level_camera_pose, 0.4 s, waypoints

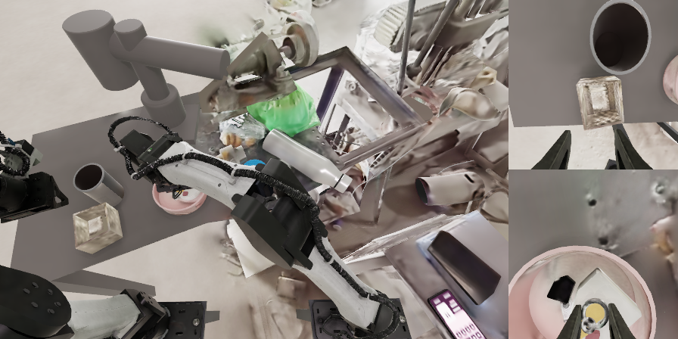R -206 562 313, -11 92 38, 98 3 21, 26. L -438 446 192, -8 97 24, 95 0 32, 41. Camera 623, -1 85 53, 100 1 0
R448641328489592538598503521026 L391611298492597524595500532041

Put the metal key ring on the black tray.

R448640329490592538598502520021 L391611298492597524595500532040
